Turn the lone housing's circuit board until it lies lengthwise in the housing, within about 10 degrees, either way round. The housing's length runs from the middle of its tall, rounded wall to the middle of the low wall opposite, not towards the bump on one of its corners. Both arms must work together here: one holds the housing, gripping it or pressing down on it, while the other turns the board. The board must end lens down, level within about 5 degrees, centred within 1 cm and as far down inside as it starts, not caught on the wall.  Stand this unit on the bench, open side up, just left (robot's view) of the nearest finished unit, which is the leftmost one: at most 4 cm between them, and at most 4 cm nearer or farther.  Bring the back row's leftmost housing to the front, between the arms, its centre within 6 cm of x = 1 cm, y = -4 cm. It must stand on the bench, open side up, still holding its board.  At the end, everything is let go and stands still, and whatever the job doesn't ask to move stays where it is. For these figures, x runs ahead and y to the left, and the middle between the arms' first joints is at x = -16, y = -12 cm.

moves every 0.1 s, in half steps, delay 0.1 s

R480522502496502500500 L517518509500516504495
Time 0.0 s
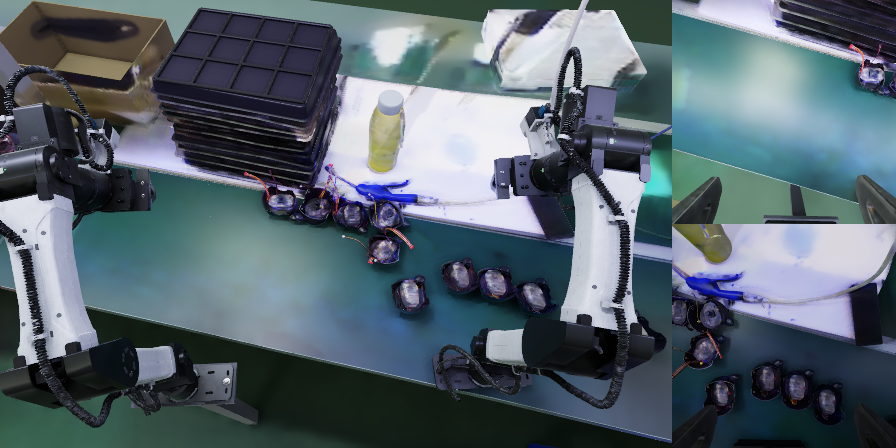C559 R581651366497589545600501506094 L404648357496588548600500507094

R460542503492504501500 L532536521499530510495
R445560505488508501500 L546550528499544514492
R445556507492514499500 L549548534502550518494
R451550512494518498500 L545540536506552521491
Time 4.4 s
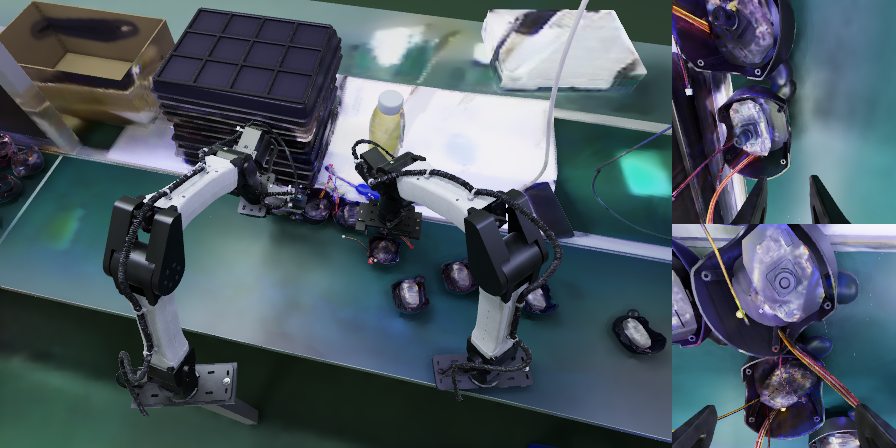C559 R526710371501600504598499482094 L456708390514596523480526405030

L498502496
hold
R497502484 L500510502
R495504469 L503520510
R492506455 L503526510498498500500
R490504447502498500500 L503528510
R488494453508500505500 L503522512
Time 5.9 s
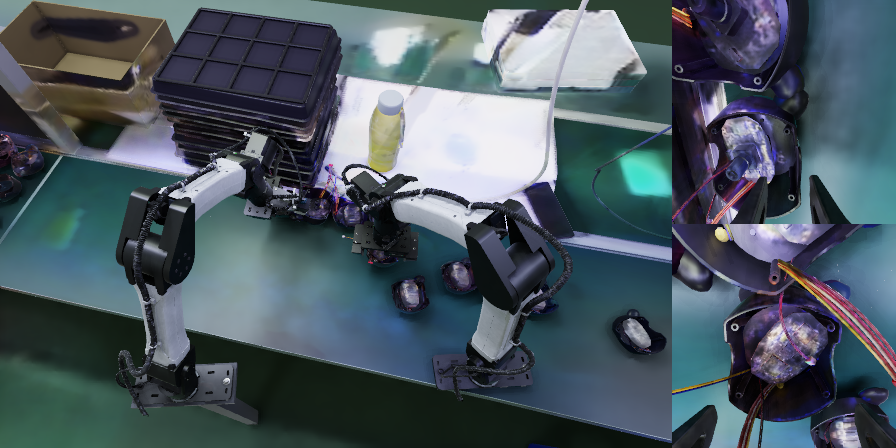C559 R524714359503600501599497485094 L457716393514596523480526406030

R495526508506502504500 L497526488
R498522506506502502500 L497522488
R498524506506502502500 L497520488
R500528504 L497520488
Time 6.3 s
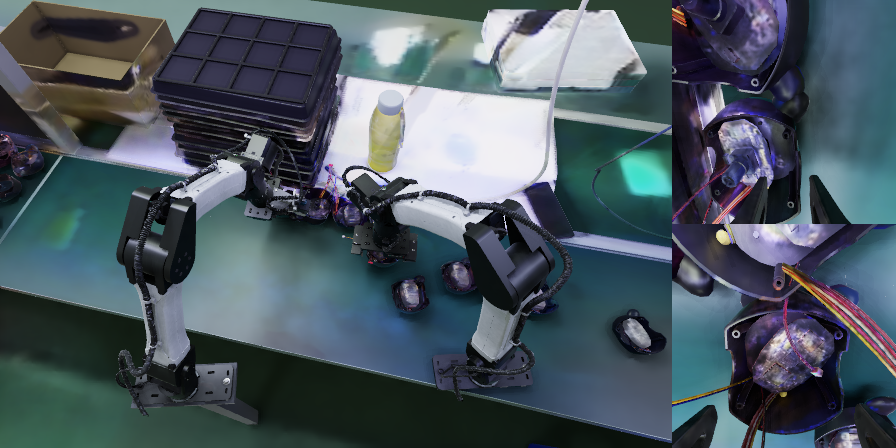C559 R524716360502600503599499485094 L457717393514596523480526406030

R502528502 L497520488
R502526502 L497516490
R502528502 L498508496
R502524502
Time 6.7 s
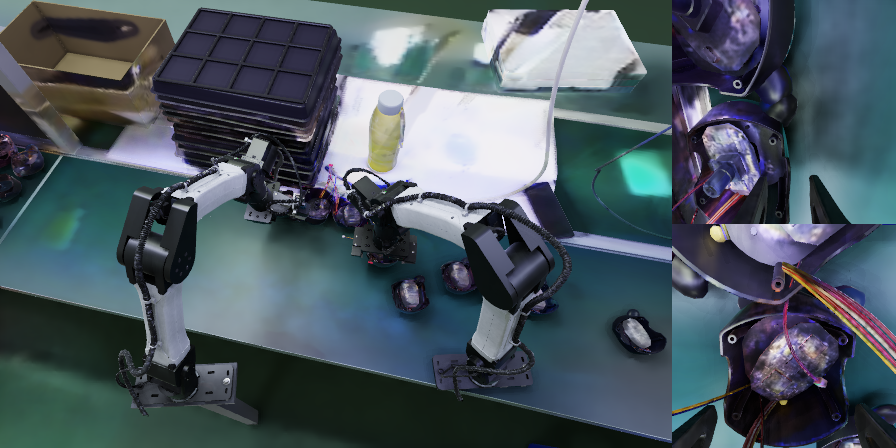C559 R524718359501600503599499485094 L457720392514597522479524405030

R502520502
R502516502502502500495 L500500498500498500495
R502514502502502500495 L500502498500498500495
R502514500502502500490 L500500498500498500490
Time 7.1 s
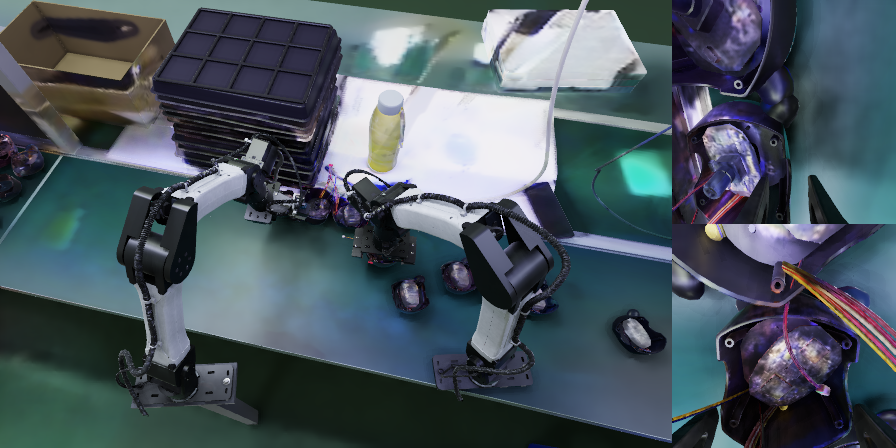C559 R524719359501600503599499485090 L457720392514597522480525405025

R502512500502502500490 L500498500500498500490
R502508502502502500490 L500498500500500500490
R500504504502502500490 L500498500500500500491
R500500504500502500490 L500498500500500500493
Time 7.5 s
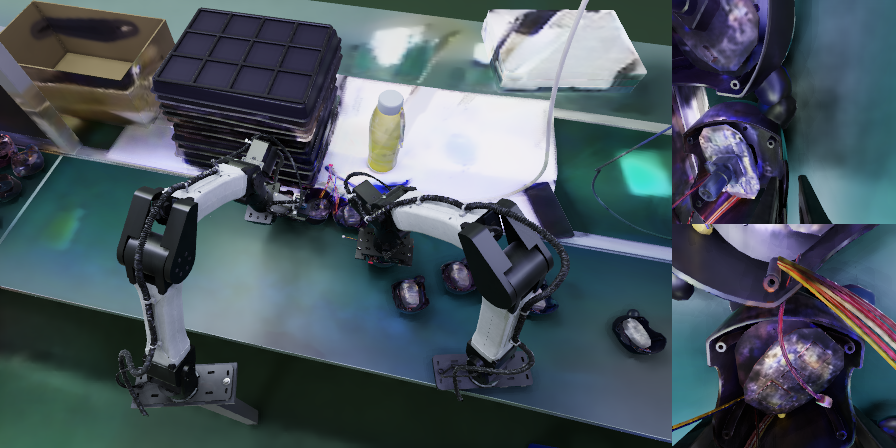C559 R524720359501600504599500484077 L457720392514597522480524405010

R502500502500500500490 L500498500500500500495
R502500502500500500495 L500498500500500502495
R500500502500500500495 L500498500500500502495
R500500500500500500495 L500498500500500500495
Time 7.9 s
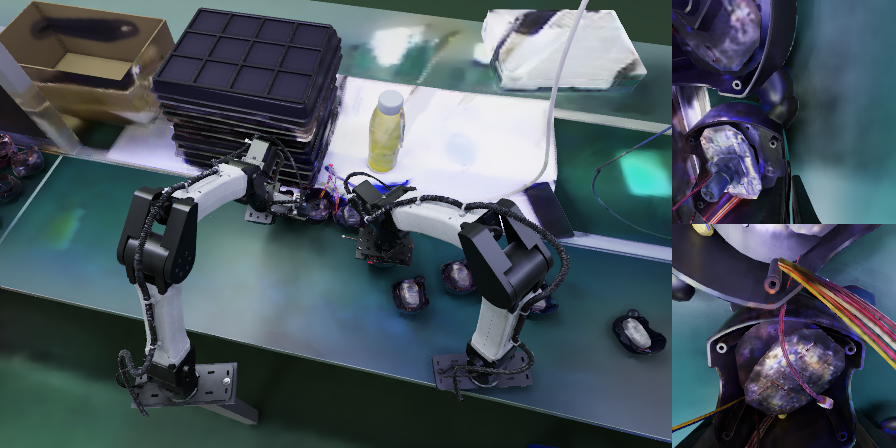C559 R524720359501600504599500484076 L457720392513597523480525405005

R500500500500500500505 L500498500500500500505
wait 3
R499488494 L487484491
R497476488 L475472484
R490468481 L471460457
R482460474500502500500 L472450431
R480458474 L475448438
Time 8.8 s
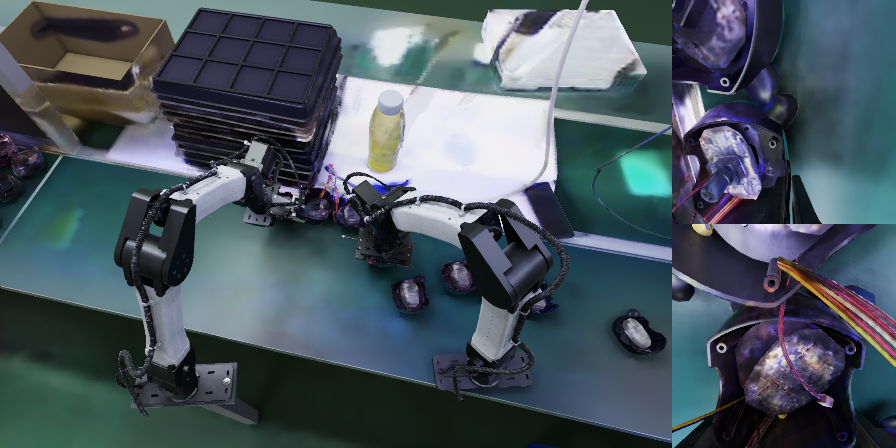C559 R523720358502600504599499483076 L455719387513597521480523405006

R474456470500502500500 L485452435
R472452472 L494462429
R468452471502506502500 L495472415
R469454467504506502500 L505472416
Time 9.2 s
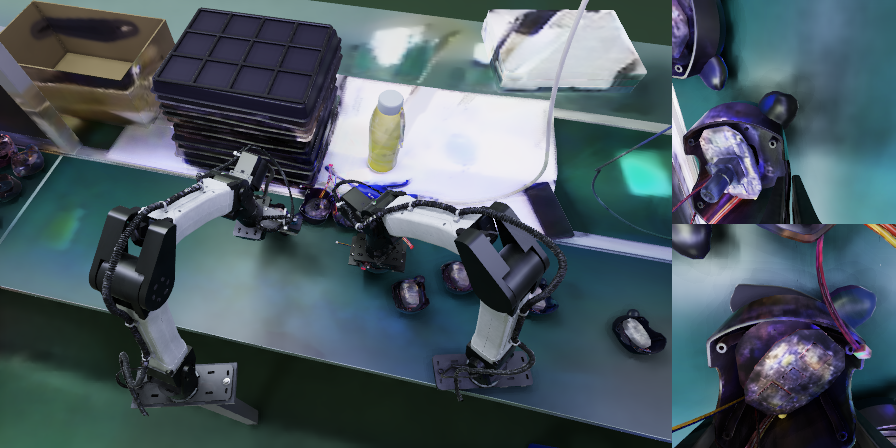C559 R519719354503600503599498483076 L453715374512597520480522405006

R471456465504508502500 L509472420506500497500
R471458461504508502500 L509476418506498497500
R482458472504508502500 L505480446506496497500
R486460471504508502500 L505482444506496497500
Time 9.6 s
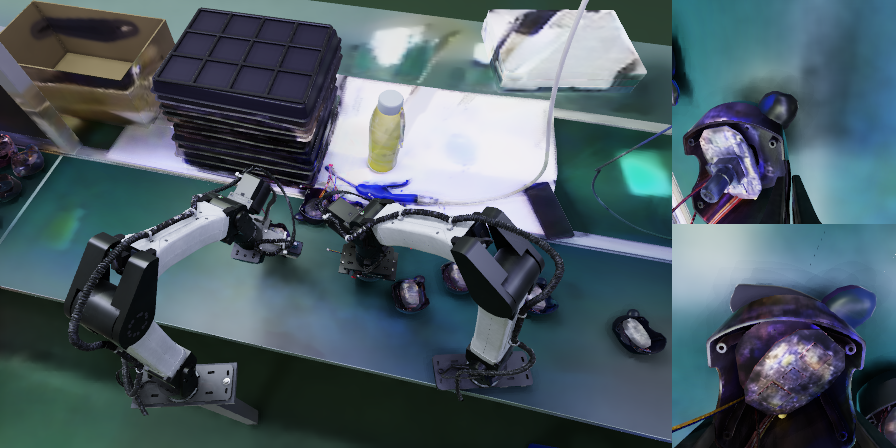C559 R514718348503600502598497481076 L455714361513597519478522405006

R489460467504508504500 L505482438506494497500
R486460455504506504500 L507484420506496499500
R493460463504504502500 L507482444506496497500
R499468460 L509484447506494497500
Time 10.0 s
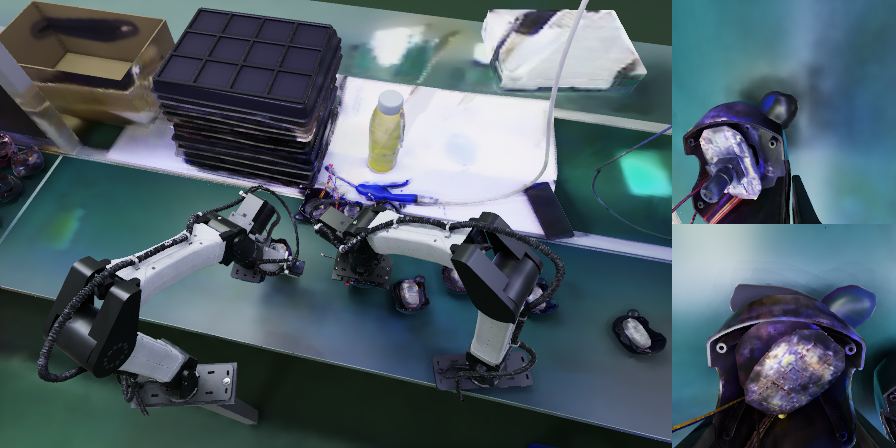C559 R510717344502600504598499479076 L457713350514597521477523405006

R504474454502506500500 L513490439504494498500
R505476446500506498500 L517492419
R504476450 L527490416
R505476462502506500500 L529492422502492498500
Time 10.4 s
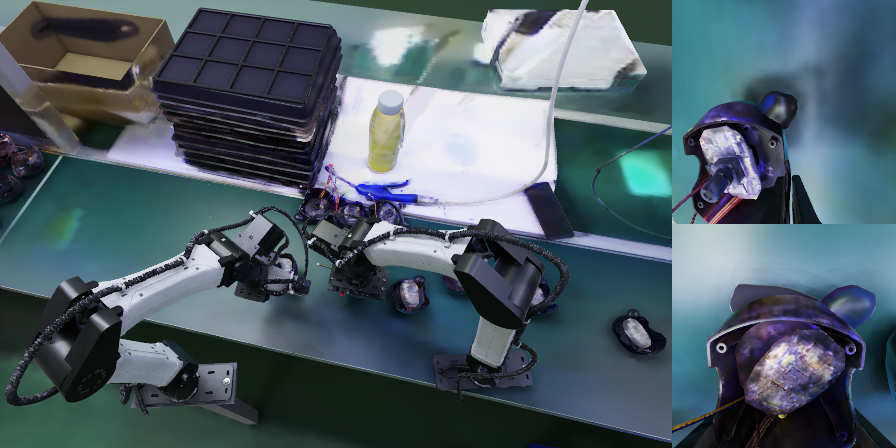C559 R508717337502600503598498478076 L461712339514597521476524406006

R509480469502506500500 L528496430502490500500
R510482477 L521504442502488500500
R507482483 L514506453502486500500
R505482488 L507506466502486498500
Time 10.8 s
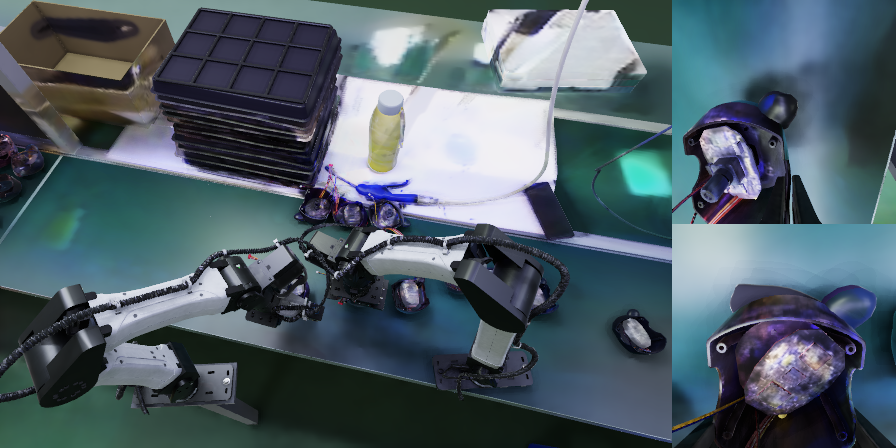C559 R509718333504600502597496476076 L467713327514597520475523406006

R502486494506502504500 L502510482504488498500
R500488496505500506500 L497516494504490498500
R500488498505500506500 L494512501504492498500
R500488500505498506500 L499512508504496496500
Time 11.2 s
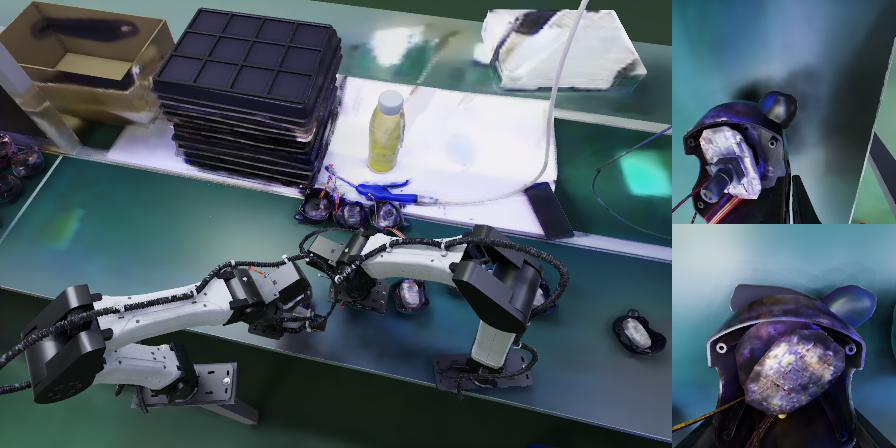C559 R510720332505600502597496475076 L467716324511597520478522405006

R498490500506498504500 L505512510506498495500
R498494500506498504500 L507514511506498495500
R498498500506498504500 L505516510506498495500
R500504500504498504500 L507516511506498495500
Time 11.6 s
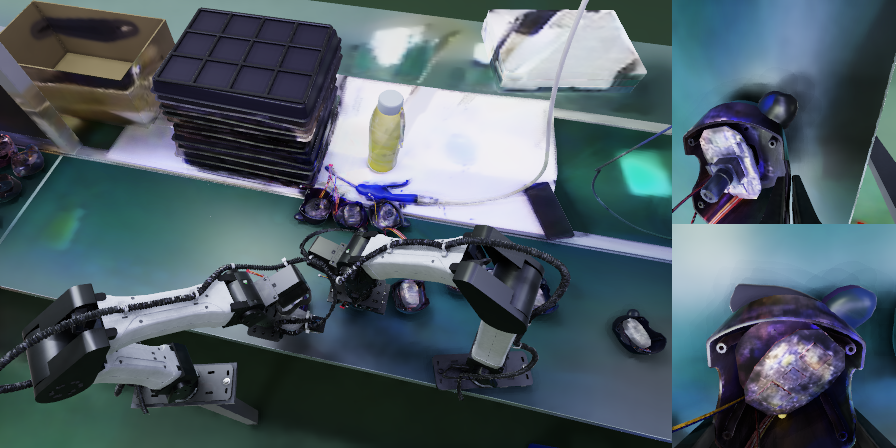C559 R510720332504600502597496475076 L466718324511597520479522405006

R502506500 L507514511506498495500
R502506498 L507508511504498494500
R502506500 L509504511504500494500
R502506500 L509504511506500495500
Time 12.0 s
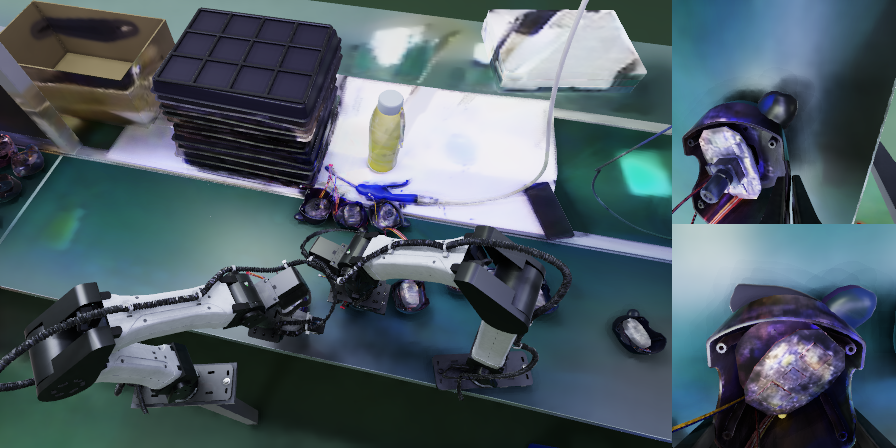C559 R510720332504600503597497474076 L466719323511597520479522405006

R502506500 L509504509506500495500
R502506500 L509504511504500494500
R502506500 L509504511504500494500
R502506500 L509502511504500494500
R502506500 L509502509504500494500
R502506498 L507502509504500494500
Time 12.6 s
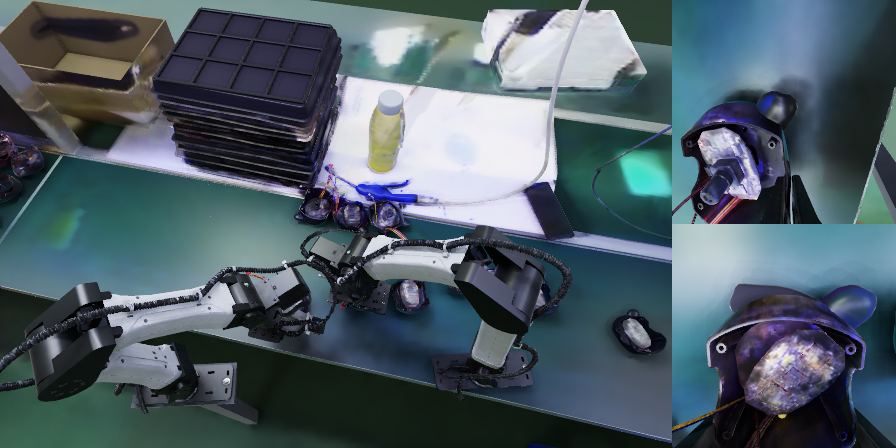C559 R510720332504600503597497474076 L466720324511597520479522405006

R502506500 L507500509504500494500
R502506500 L509500509504500494500
R502506500 L509500509504500494500
R500506500 L509500509504500494500
R502506500 L507502509504500496500
R502506500 L509500509504500494500
R502506500 L509500509504500494500
R502506500 L507500509504500494500
R502506498502498502517 L507502509504500494521
R502506500504498502517 L507502507504500496521
R500502500504498502511 L505498506504500496513
R500494500 L502498504
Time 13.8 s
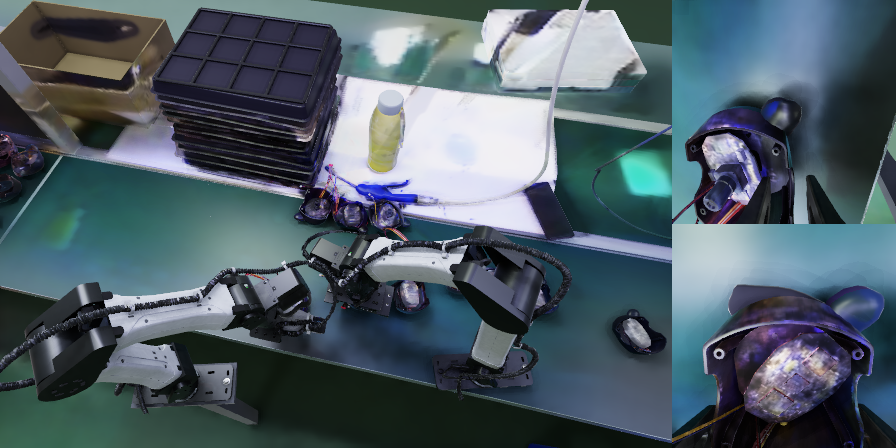C559 R509722333502600503597499474092 L468720325514596523480525405025

R500492500 L494498499
R502492498 L492498497
R502492500 L492498497
R502492500 L494498498
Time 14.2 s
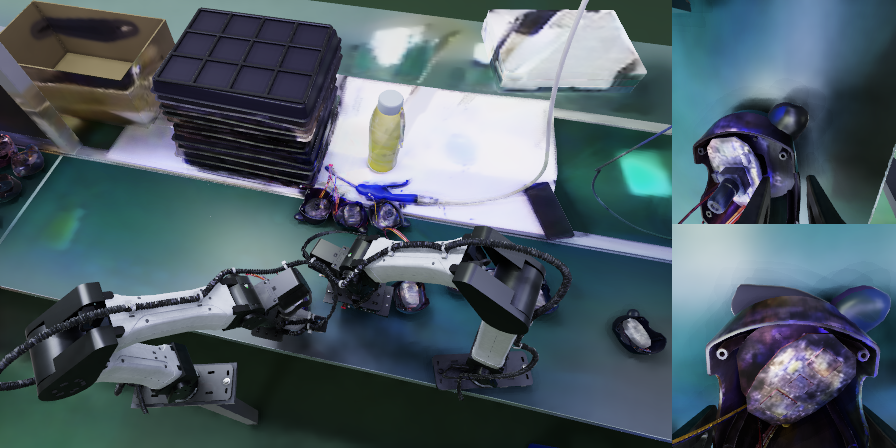C559 R509722332502600504597499475092 L468720325514596523480526405025

R504468500 L493474489500496498500
R502444498 L491450485503490490500
R502424498500502500500 L498436480508482481500
R498414500 L504432478508478477500
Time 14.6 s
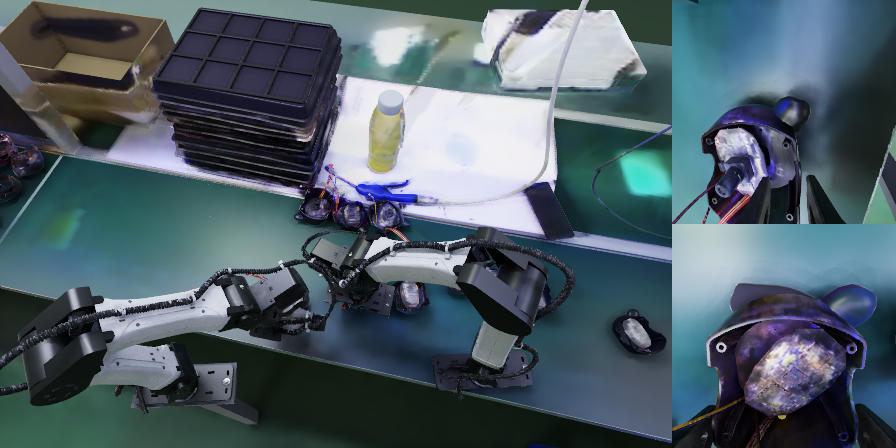C559 R509717333502600505597499475092 L468715325519594527485530406025

R506424502498510500500 L510448477508472473500
R514438503494516498500 L512460479508466471500
R517456509492524497495 L515466483511464467500
R517468517490532499495 L519470488511460465500
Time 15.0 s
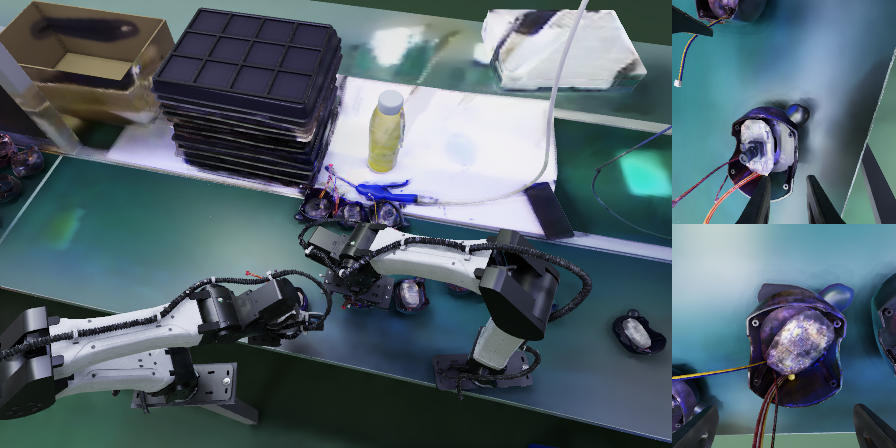C559 R508709334501600505596500472091 L470708320529589534499536407025

R516476523490540503494 L526470496513458461500
R512482523488544505494 L534468503516458455500
R508484521485544507494 L539470509516458451514
R504486520485544507494 L543470514518456447514
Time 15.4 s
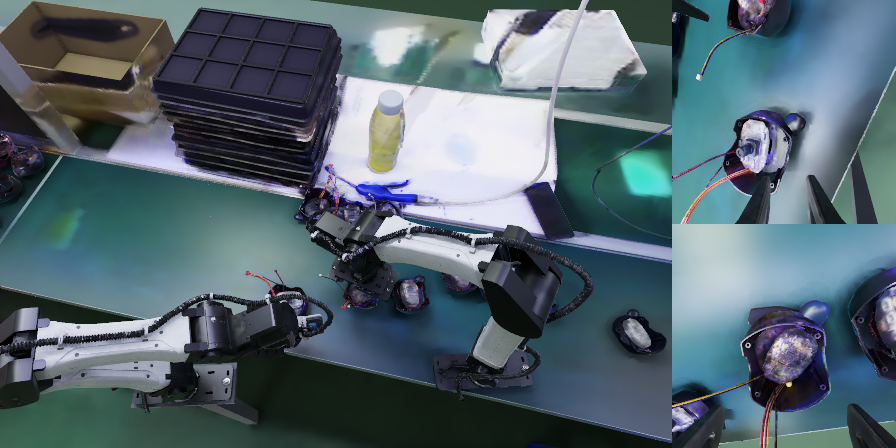C559 R511707339501600504589501454082 L473706318534583545518541410031

R502488520485544509494 L547470518519456445518
R502494518483546507494 L548470520519456443511
R504496518481546506494 L548472524519456445516
R502498518481546506494 L550476524519458445511
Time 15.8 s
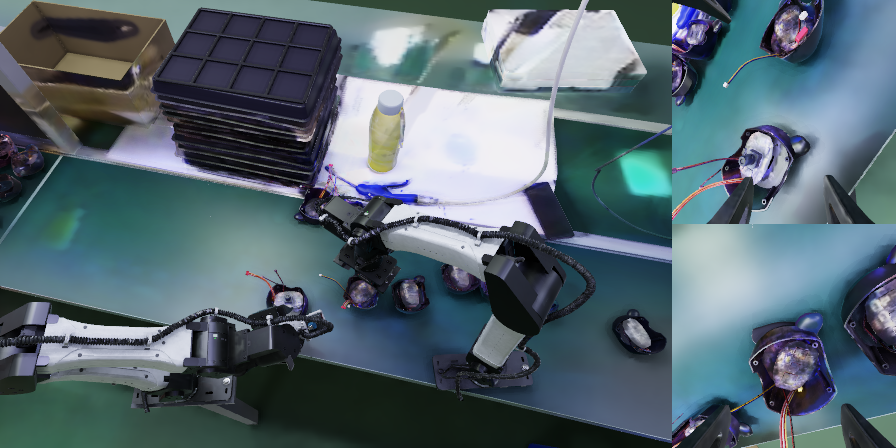C559 R512705344498600502578503437073 L477706319540571558541542419054

R502500518481546506494 L550474522521458444516
R502502518481546506494 L548472520521458442511
R499502510484534505494 L550470520521458440516
R496502502484522503494 L550470520519458439511
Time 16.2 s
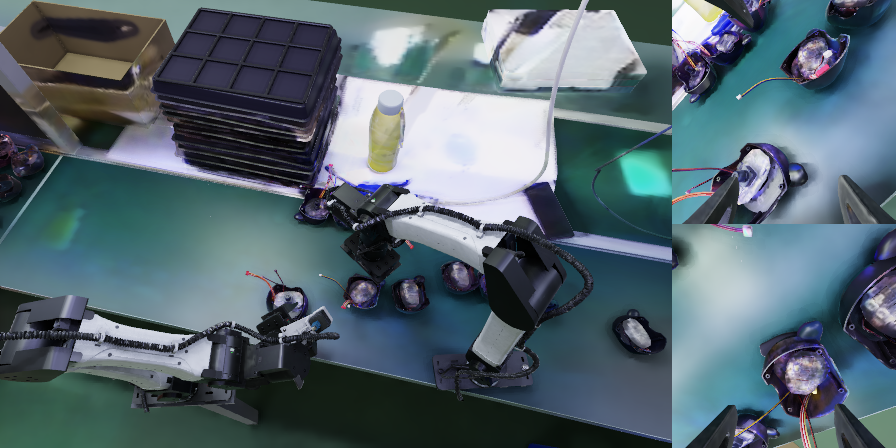C559 R514704348495600500563503423064 L483706320541558570560540431074

R493502493486512503494 L553474518519460439516
R493502493486508503494 L553478514519460439511
R495502492488506501494 L559480513521460438510
R497502494488506501494 L567480510521460436500
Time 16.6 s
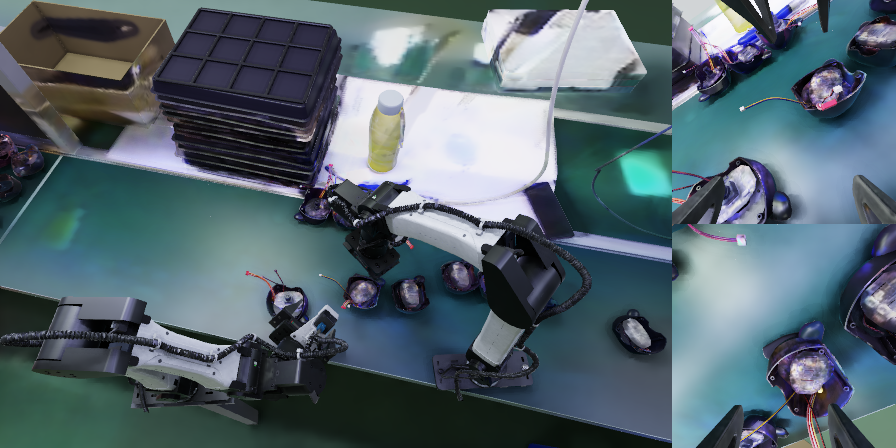C559 R513704348494600499561502421056 L488710322537544582577535446091

R497504494490504501500 L578476509520462431500
R501502494492504501500 L578472505518466433500
R500500496 L564472503515472441500
L552476500512476449500
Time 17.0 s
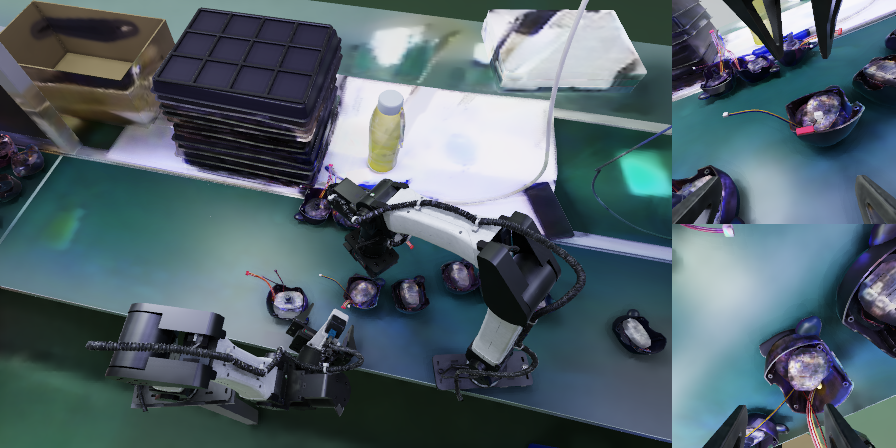C559 R513705347494600494559499419052 L497712323532529590589522461093

L542480500511480459500
L536486499509482465500
L532488497508486471500
L528490496508488475500
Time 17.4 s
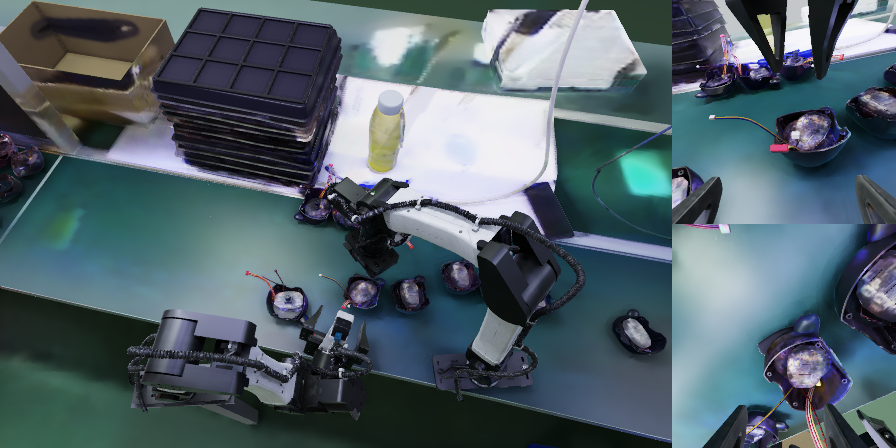C559 R513705347493600494559499419052 L502712324528522593594512469093

L528492496508488479500
L528494496508488479500
L526494496506490480500
L516494495505492486500
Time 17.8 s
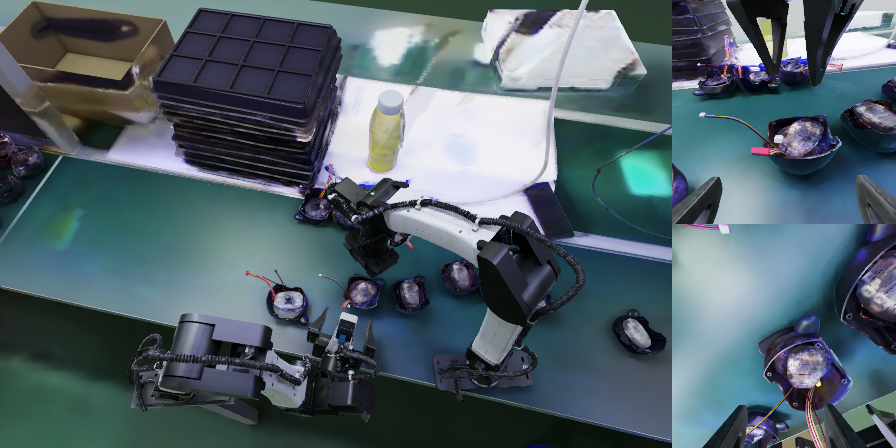C559 R513705347494600494559499419052 L505712324526518595596505473093

L510494495505494490500
L508494495505496492500
L506496495504498496500
L506498497
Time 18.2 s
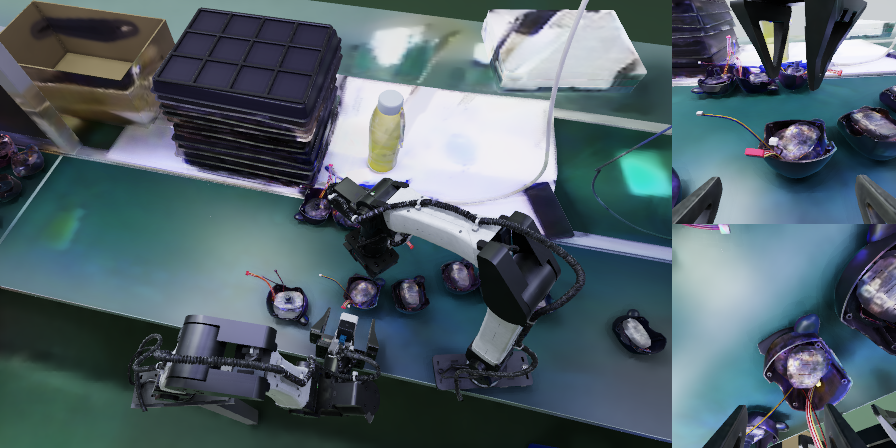C559 R513705347494600494559499419052 L506712324525517595597502474093

L506498497
L506496497
L506494497
L506492499
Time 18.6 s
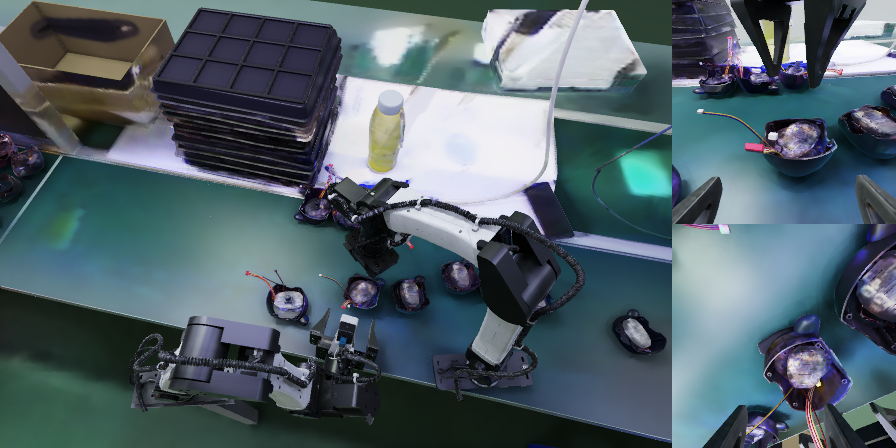C559 R513705347494600494559499419052 L506712323525516596597502475093

L504496500
hold
hold
hold
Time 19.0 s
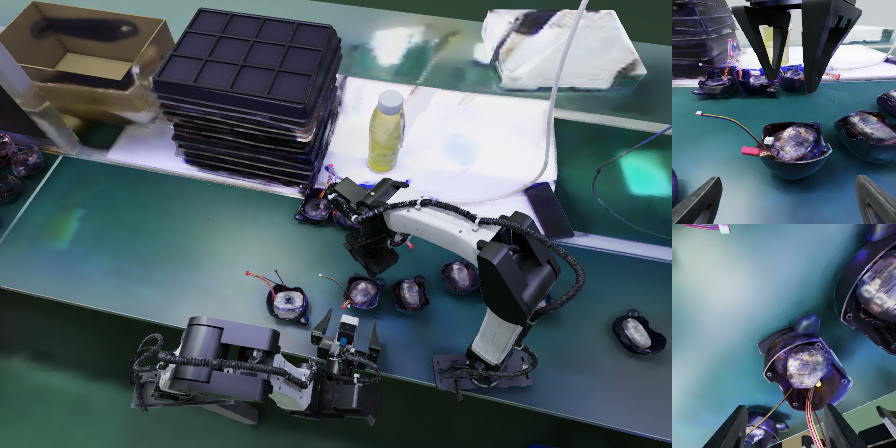C559 R513705347494600494559499419052 L506711323525515596597500475093

hold
R501508494 L507512515
R499516486 L514522529
R502524480 L519526540
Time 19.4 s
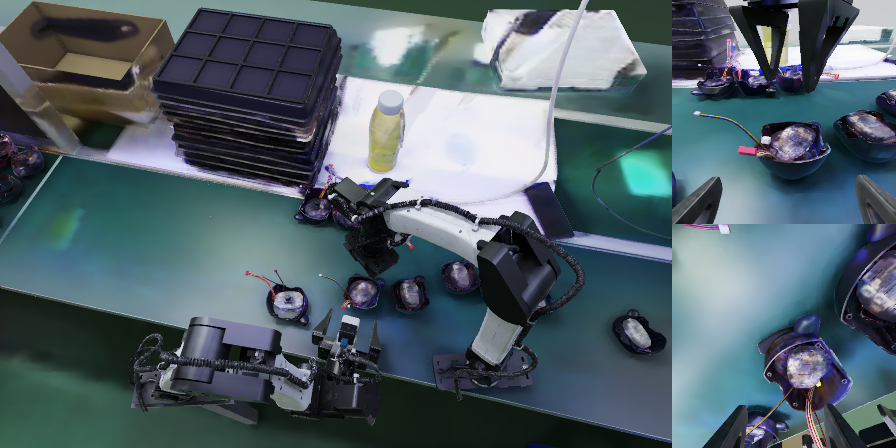C559 R513705347494600494559499419052 L507713324525514596597502475093

R502528478 L520522546498504500500
R498520482 L521510532496508496500
R491514485506500504500 L524508524496510496500
R491514485506500504500 L520508520496510498500
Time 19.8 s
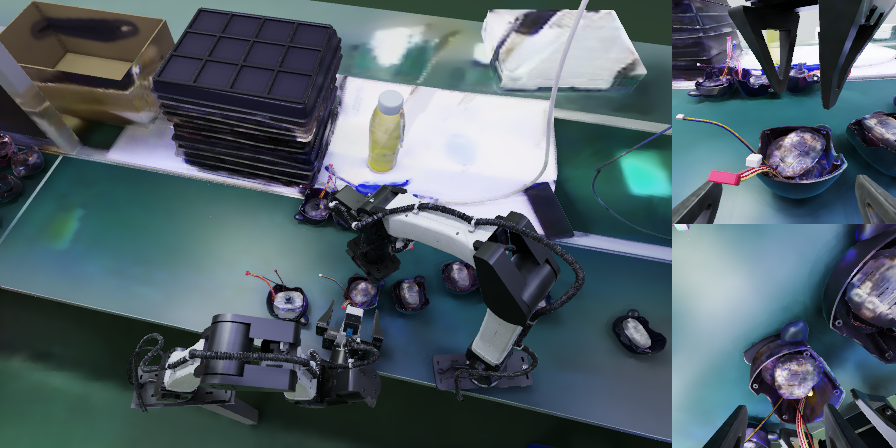C559 R514709345496600492558496419052 L509715330523513597597502477093

R493514483506502504500 L518512524496510500500
R493510487506502504500 L516510523494508498500
R493506489505502506500 L516508521494508498500
R493506489507500507500 L519506518494508498500
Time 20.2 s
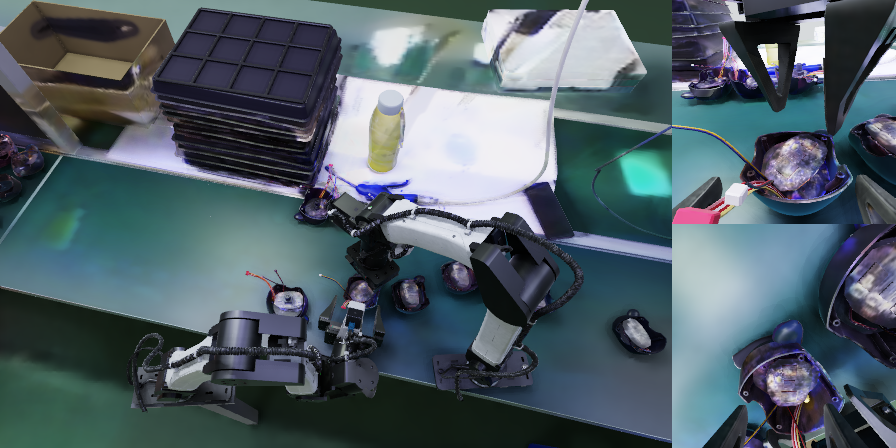C559 R514712343496600491558495418052 L509716333522513597597503477093

R493506487507500507500 L521506518496510498500
R493500489507500507500 L519506514496510498500
R492494495507500507500 L515506509496510498500
R492490497507500507500 L514504503494508496495
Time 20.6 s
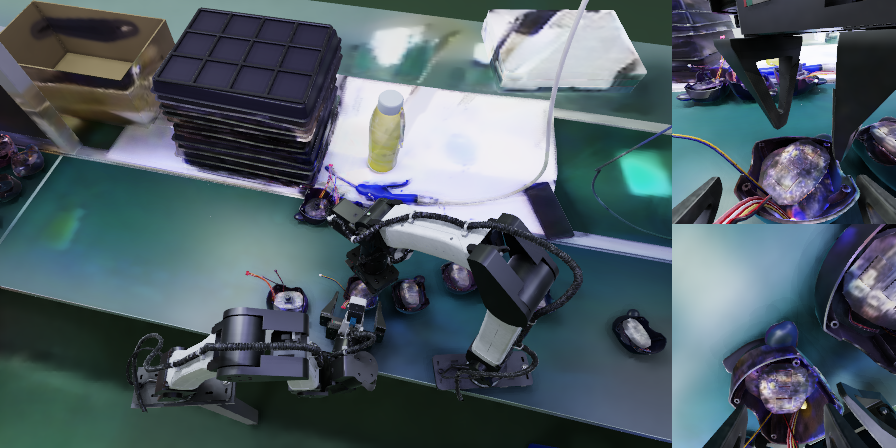C559 R514714341497600491558495418052 L510717335523513596597504477093

R494490498507500507500 L514502501494508496495
R494490498507500507500 L512504503494508498490
R494490498507500507500 L512504503494508498490
R494490498506500504500 L510502503496506498490
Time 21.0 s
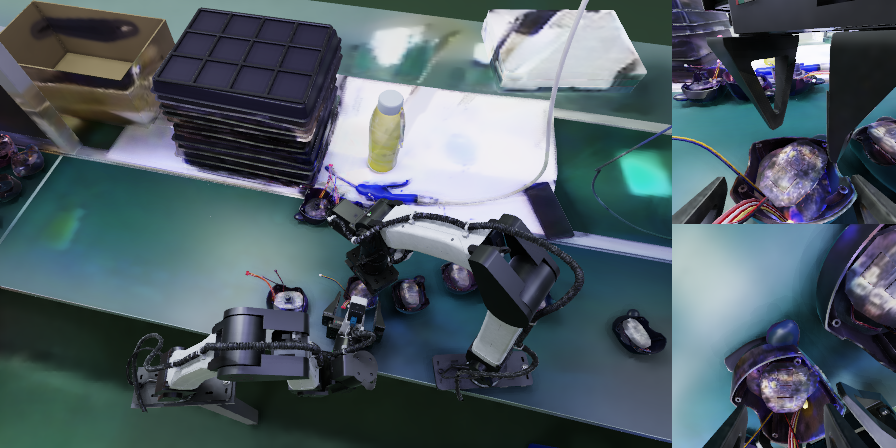C559 R514713341495600492557496418052 L511717335525514596597503475081

R496494500 L506500502498504498490
L504500500498502498490
L504498500498502498490
L502498500498502498495
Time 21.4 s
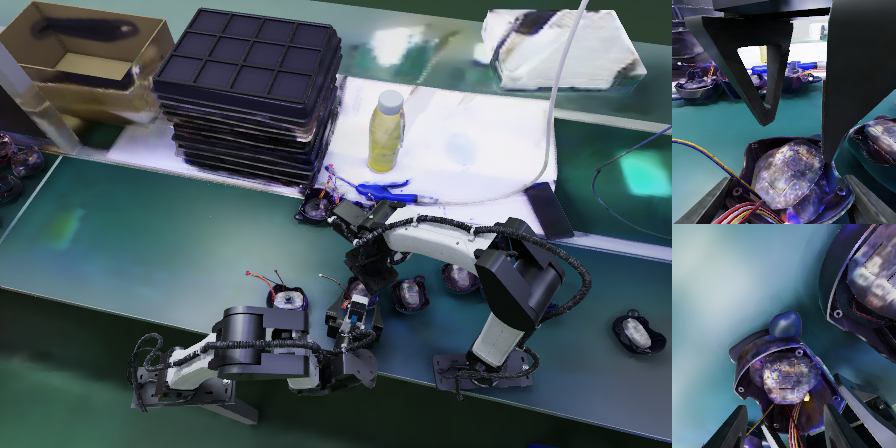C559 R513712341494600494557498418052 L511718336525515596596503474076

L502498500500500498495
L502500500500500498495
L502504500500500498505
hold
hold
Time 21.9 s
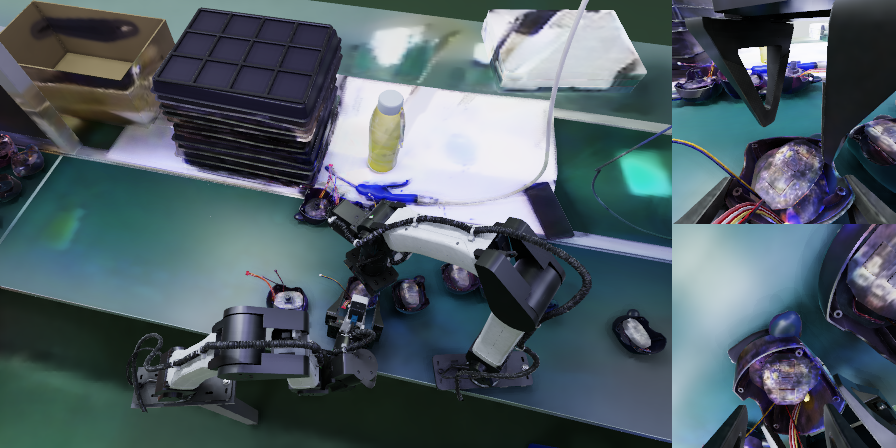C559 R513712341494600494557498418052 L511717336526515596596503474076

hold
hold
hold
hold
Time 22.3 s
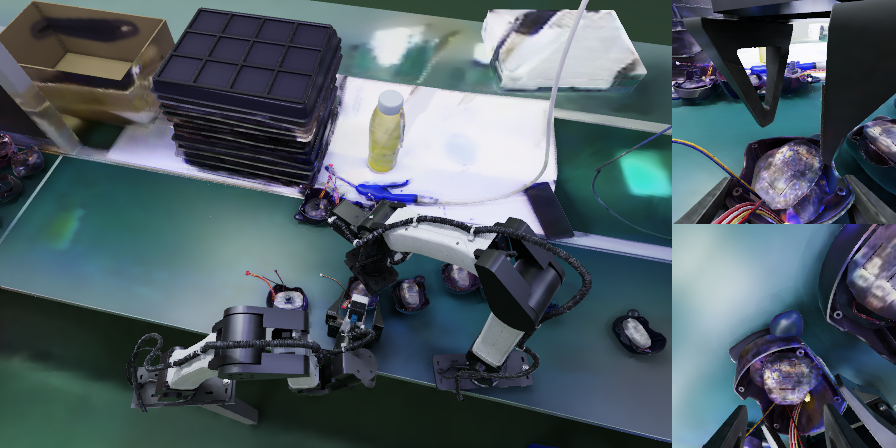C559 R513712341494600494557499418052 L512717336526514595596502473076

hold
hold
hold
hold
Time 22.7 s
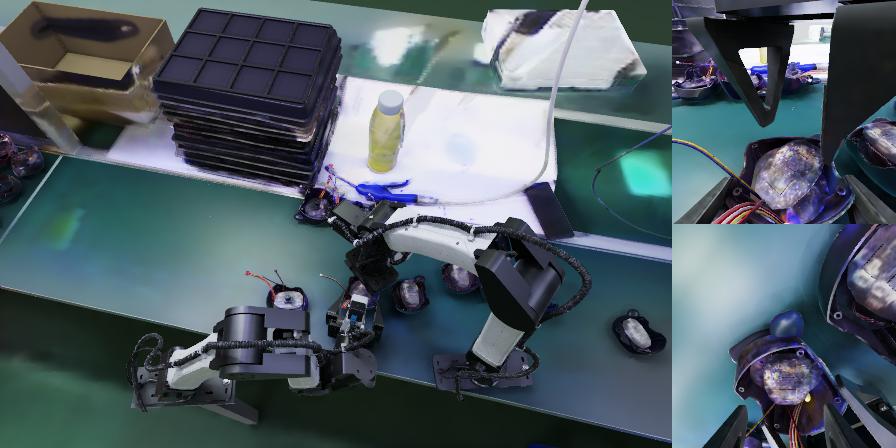C559 R514712341494600494557499418052 L512717336526514596597501474076

hold
L498504498
hold
R494510499
R488518499
R490518499
R490524497
R494530498
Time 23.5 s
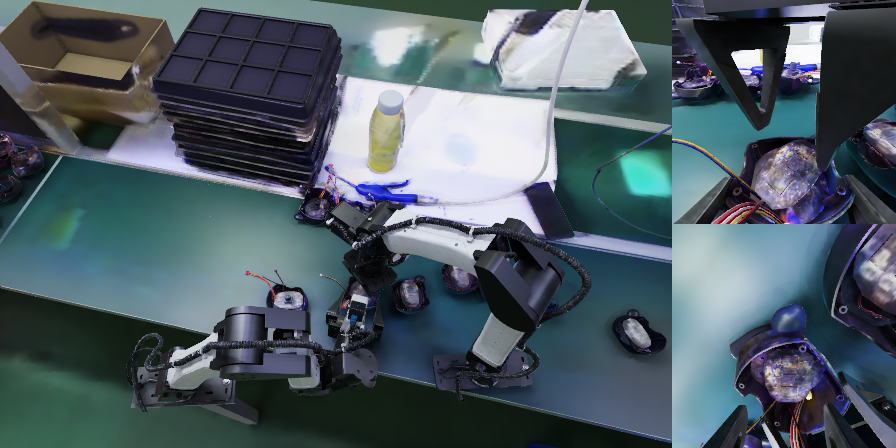C559 R512713340493600495558500419052 L512717336526514596597501474076

R494528498
R496530500
R498530502
R500534500
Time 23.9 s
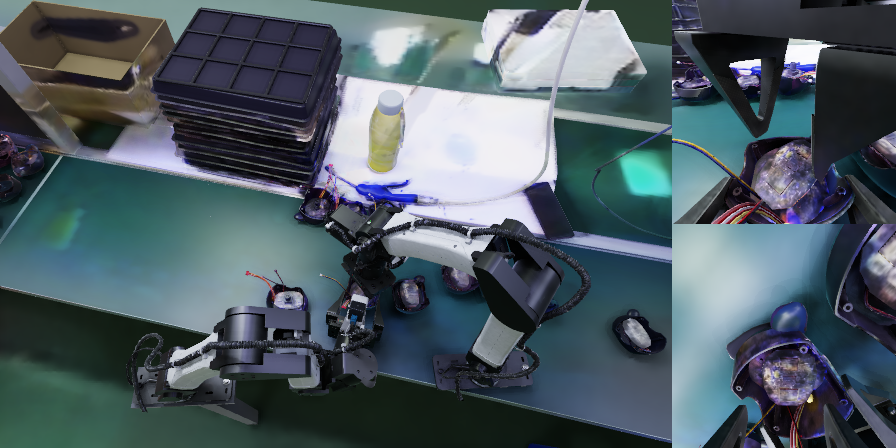C559 R512714340492600495558501419052 L512717336526514596597501474076

R500534500
R500532500
R500532500
R500528500
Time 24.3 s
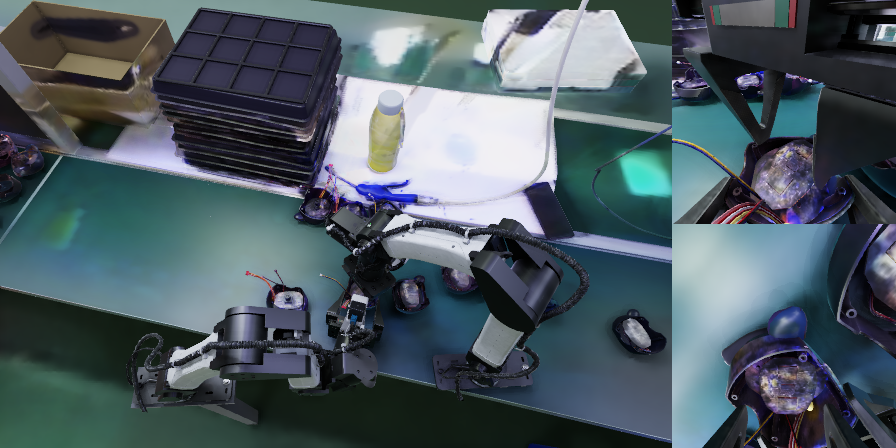C559 R512716340492600495558501419052 L512717336526514596597501474076

R500528500
R500526500
R502524500
R502522498496500496495
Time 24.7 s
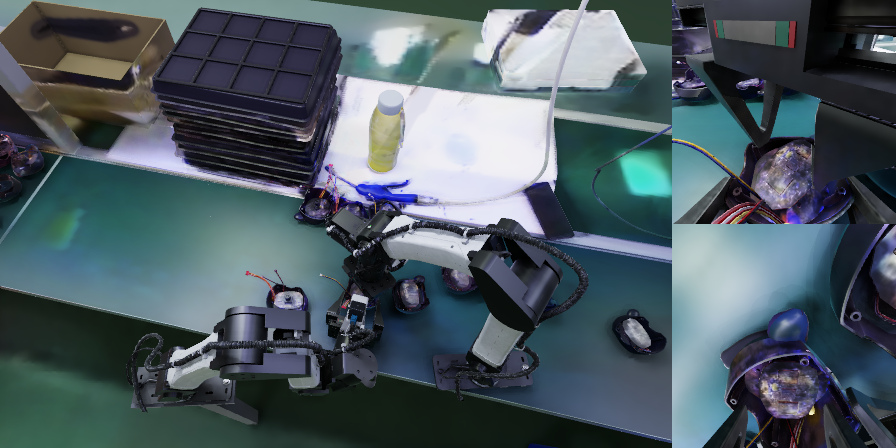C559 R512717340492600496558501418052 L512717336526514596597501474076

R502522500496500496495
R502522500496500496495
R500518500496500498495
R500510500498500498495
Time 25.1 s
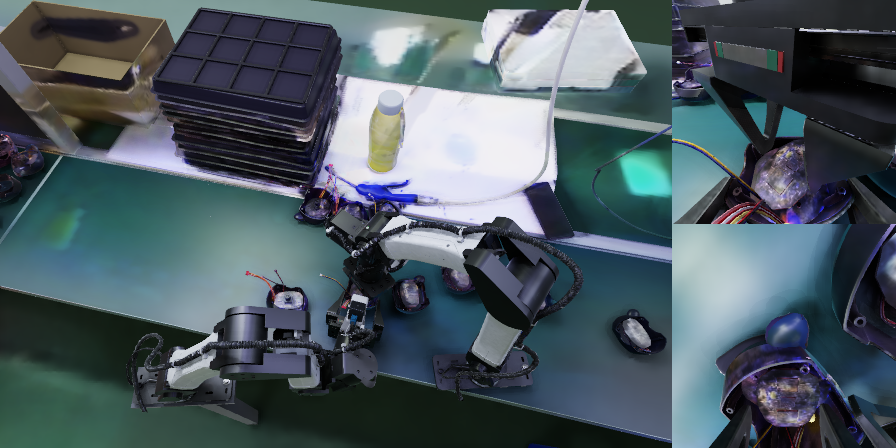C559 R512719339494600494558499418044 L512717336526514596597501474076

R500504500500500500495
R500504502500500500495
R498504502500500500495
R498502502500500500495
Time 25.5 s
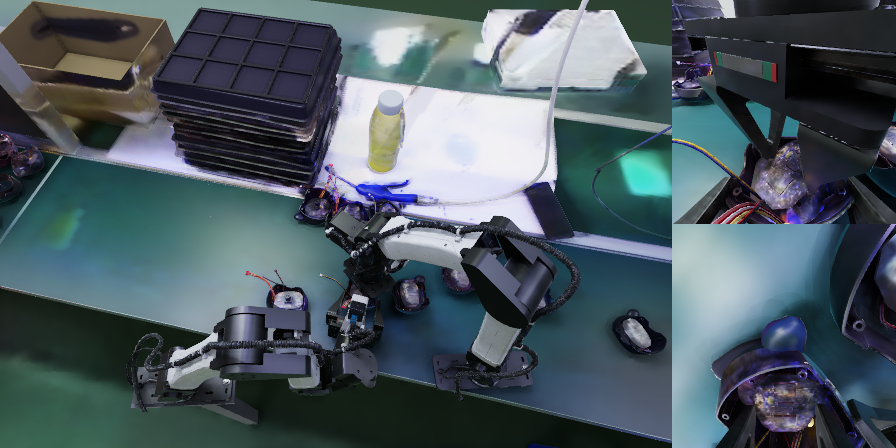C559 R512719339494600494558499418041 L512717336526514596597501474076

R498502502500500500495
R498502502500500500508
hold
hold
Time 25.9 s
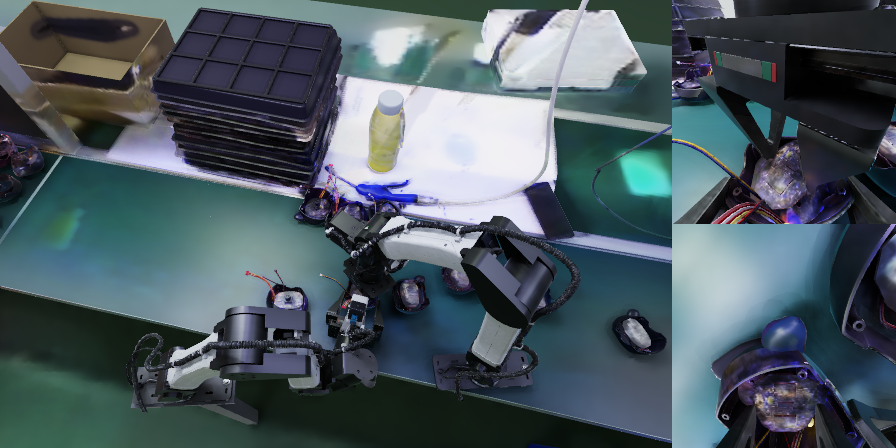C559 R512719339494600494558499418041 L512717336526514596597501474076

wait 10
R498498502
R498494502
R498494500500484500500
R498494500500470500500
R496494500500456500500
R496494500500448500500
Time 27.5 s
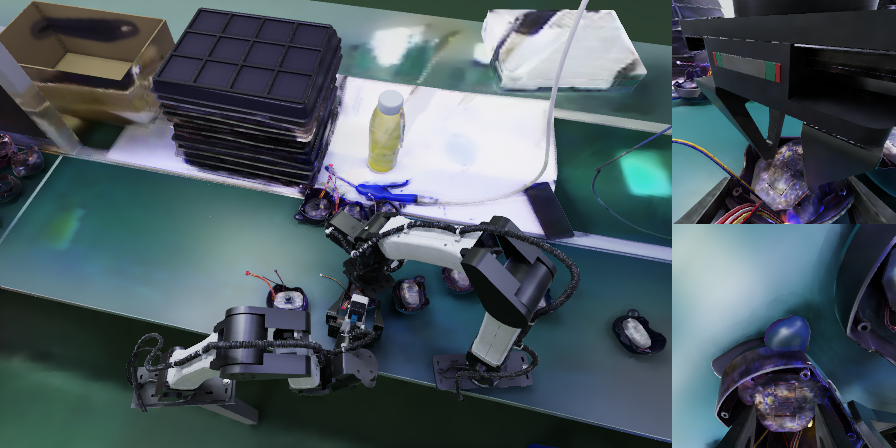C559 R512719339494600494565499424041 L512717336526514596597501474076

R496494500500444500500
R496494500500442500500
R496494500498440500500
R498494500498440500500
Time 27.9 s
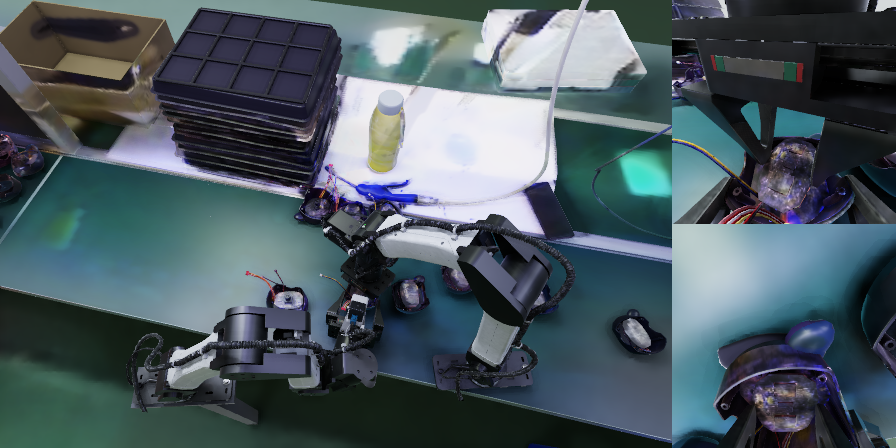C559 R512719339496600492581499442041 L512717336526514596597501474076

R498494500498438500500
R498494500500440500500
R498494500500454500500
R498494502500470500500
